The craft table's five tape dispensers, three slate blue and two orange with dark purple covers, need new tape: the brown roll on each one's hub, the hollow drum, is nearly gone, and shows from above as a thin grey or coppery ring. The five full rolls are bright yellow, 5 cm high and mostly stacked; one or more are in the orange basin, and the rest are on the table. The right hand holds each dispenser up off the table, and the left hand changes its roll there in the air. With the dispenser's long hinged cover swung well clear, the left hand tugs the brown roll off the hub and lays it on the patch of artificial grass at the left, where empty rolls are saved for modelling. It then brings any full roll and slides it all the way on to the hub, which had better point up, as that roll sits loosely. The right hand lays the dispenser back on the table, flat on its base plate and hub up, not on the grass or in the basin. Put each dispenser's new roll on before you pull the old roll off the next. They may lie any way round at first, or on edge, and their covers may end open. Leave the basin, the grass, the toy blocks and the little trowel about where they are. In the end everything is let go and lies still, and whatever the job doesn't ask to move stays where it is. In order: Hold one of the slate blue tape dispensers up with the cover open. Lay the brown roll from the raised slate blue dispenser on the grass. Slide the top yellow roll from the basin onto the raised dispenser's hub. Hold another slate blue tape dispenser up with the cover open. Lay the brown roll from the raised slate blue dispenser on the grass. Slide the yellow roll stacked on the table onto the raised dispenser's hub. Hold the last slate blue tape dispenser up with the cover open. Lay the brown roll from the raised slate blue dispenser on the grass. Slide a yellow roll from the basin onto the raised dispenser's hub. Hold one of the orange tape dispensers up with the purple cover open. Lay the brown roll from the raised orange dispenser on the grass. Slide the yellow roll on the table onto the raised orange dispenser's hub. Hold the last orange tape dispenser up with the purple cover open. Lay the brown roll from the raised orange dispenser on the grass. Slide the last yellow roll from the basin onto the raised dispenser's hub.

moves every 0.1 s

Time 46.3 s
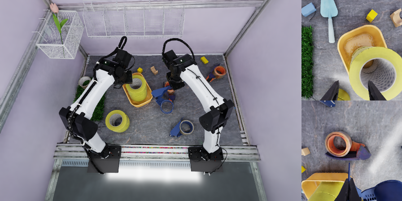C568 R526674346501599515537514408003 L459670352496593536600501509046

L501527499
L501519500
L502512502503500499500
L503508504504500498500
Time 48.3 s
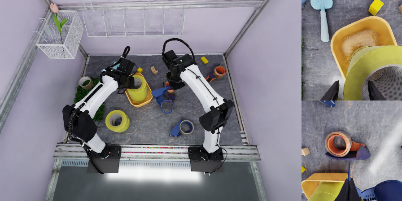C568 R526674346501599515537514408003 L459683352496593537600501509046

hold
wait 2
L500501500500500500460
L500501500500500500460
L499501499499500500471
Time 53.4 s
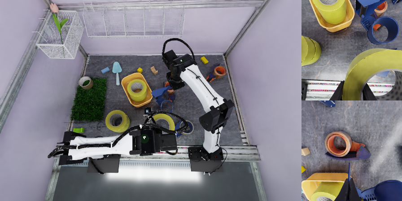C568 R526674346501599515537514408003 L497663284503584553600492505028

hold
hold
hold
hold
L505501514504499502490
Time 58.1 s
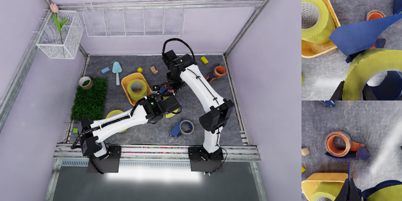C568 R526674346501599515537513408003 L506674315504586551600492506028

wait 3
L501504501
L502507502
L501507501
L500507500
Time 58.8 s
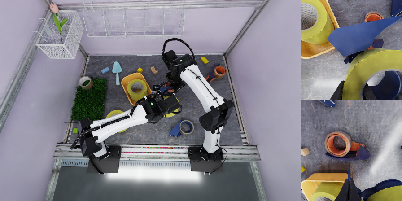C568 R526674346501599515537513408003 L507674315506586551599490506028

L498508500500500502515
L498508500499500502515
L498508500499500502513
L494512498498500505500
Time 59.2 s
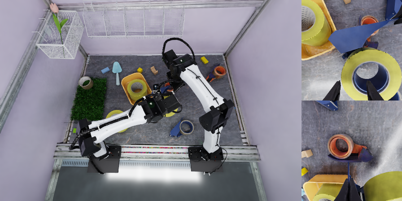C568 R527674347503598518537516408003 L509672316509584553599486505041

R498501496 L492515497497500506500
R498501495 L492515496497500506500
R498501496 L490500494497500506500
R498501496 L488484492498500506500
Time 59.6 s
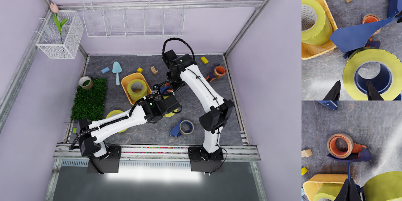C568 R527674347502599517537515408003 L507672316507585552599488505041

R499500496 L489470491498500504500
R499500498 L480469495502502502500
L465478497503504503500
L456487496504506504500
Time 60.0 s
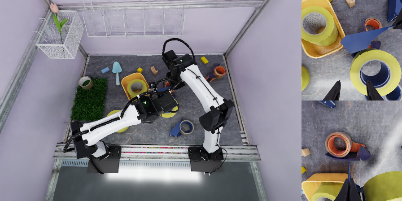C568 R527674346501599515537514408003 L501665314507585553599490504041

R488503490499501501497 L454490501505507504500
R478506481497501502497 L458492504507508503500
R470510472495501502497 L461495505507509502500
R473508475495501502497 L476496505506507501500
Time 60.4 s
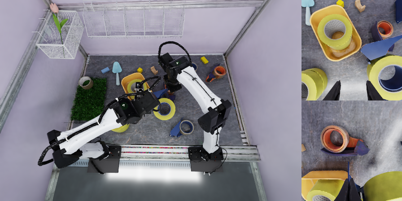C568 R521676341501599513538512408003 L485663315507582557600493499041

R473508474495502503497 L477495505506508500500
R474509474495504503497 L476496506506509500500
R471512469494504503497 L466498505506509501500
R476509475495503503497 L478496503505508500500
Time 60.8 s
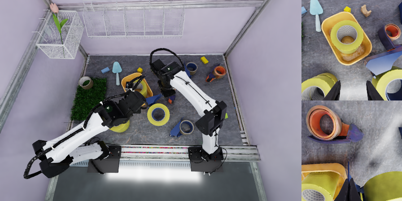C568 R513679334499600508537507407003 L473662317508579561600495494041

R473509475495503504497 L482494503505510499500
R472510475495504504497 L480497504505511499500
R468514471494504504497 L469499504505511500500
R473513476494503503497 L481497502504510499500
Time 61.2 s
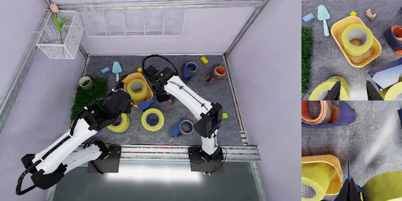C568 R505680327497600504536505407003 L462661318509576564599496490041

R481525483494503503497 L484495503505512499540
R489538492494503503497 L482497504505513499540
R493549496495503503497 L472499504505513499532
R492534500497502504497 L485496503505512498511
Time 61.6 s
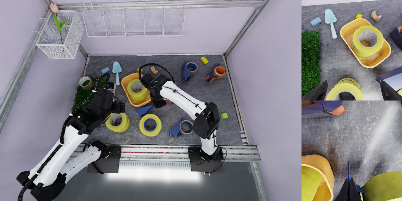C568 R503691322498600498536499407003 L450661319511574567599497487088

R490531503498502505497 L488494504506514498506
R490531505499502506497 L486495505506516499500
R493539502497502505497 L475496506507515499500
R496537501497502504497 L473493505508516499500
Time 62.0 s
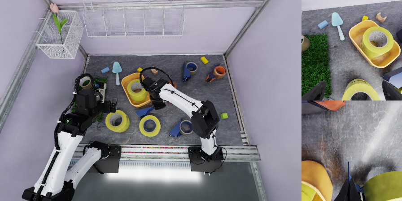C568 R502700322496600497535499406003 L438661320512572569599498484091

R495530501498501504497 L477492506509519499500
R493523502499501504497 L479492506509521499500
R493515501499501504497 L495493506508520499500
R496512500 L510495505507518498500
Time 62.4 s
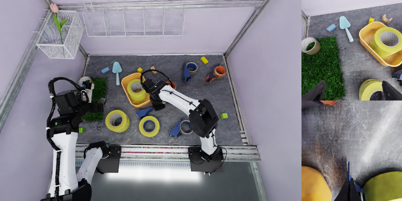C568 R501705323493600497535500406003 L426660321516569571598500478091

R498511500 L519495504505516498500
R500510500 L515495504505511498500
R500510499499501500522 L512495504504508498500
R500510499499501500522 L511496504504507497500
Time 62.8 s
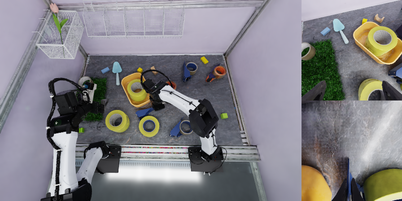C568 R500705322491599496535499406015 L429659321522567571595500470091

R502509500499501499516 L508496504503505497500
R504508503 L506498503502503498500
R504506504 L503498502
R504505503
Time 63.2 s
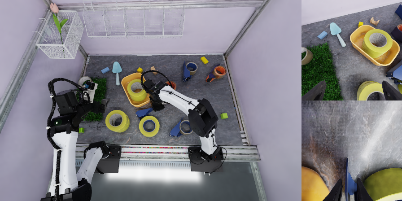C568 R499707322490599494534498406023 L431658321526565572594499466091

R504489503
R504475503
R504465503
R503469503
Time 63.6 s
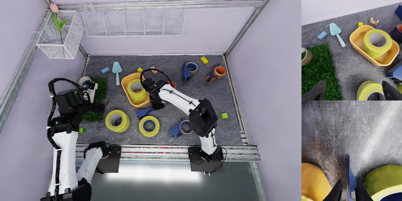C568 R499703323491599495534498406023 L431658322526565572594499466091

R505471500
R506472498
R505470499
R504471500
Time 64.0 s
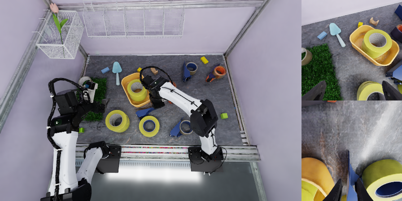C568 R500698323492599494534497406023 L431658322526565572594499466091

R505474500
R504475500
R504476501
R504476501
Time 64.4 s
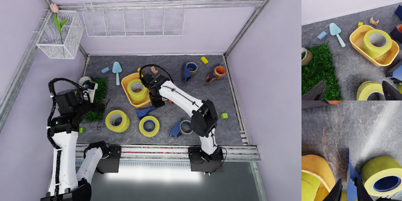C568 R500694323492599494534497406023 L431658322526565572594499466091

R504477500
R504480500
R503483500
R503485500
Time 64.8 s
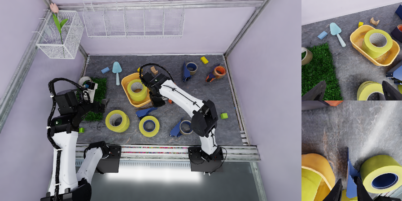C568 R500692322492599493534496406023 L431658322526565572594499466091

R502485501
R502485501
R502486502
R502488501
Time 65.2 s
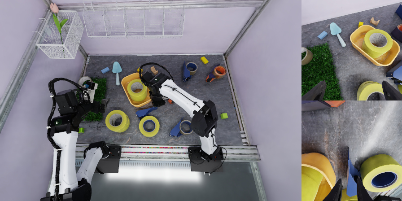C568 R500691323493600494534497406023 L431658322526565572594499467091

R502490500
R501492500
R500493501
R500496501
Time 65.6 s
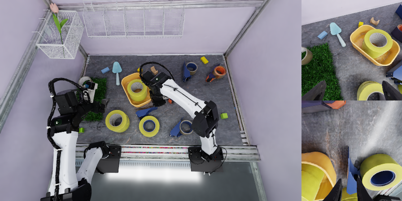C568 R501689323492600495534498406023 L431658322526565572594499467091

hold
hold
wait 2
R514503495499493501500
R527504490498486503500
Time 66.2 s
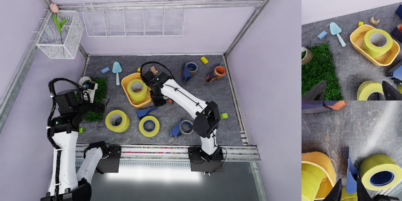C568 R503689322493600495536498407023 L431658322526565571594499467091

R529504489498486503500
R529503489498482506500
R527505488497479507500
R523508487496481506500
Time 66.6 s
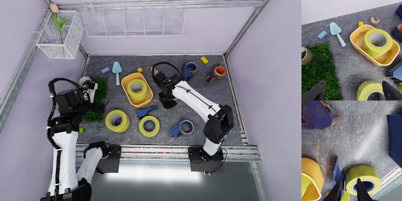C568 R515689318491599491549496413023 L431658322526565571594499467091

R525508487496480507500
R527508486497478507500
R523507486497480507500
R524506487497479507500
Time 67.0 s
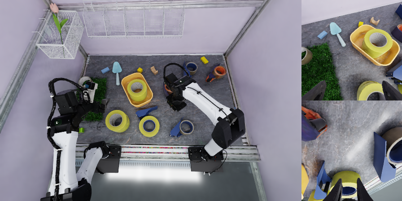C568 R526689314489599487562497422023 L431658322526565571594499467091

R523506488497479507500
R524508486496480506500
R515506489496485505500
R511506489496486504500
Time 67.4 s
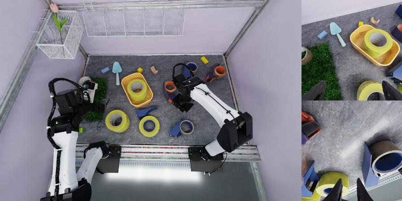C568 R534690311487598484574499432023 L431658322526565571594499467091

R510506488496488504500
R512506487495489504500
R511505488496491504500
R508504489496492503500
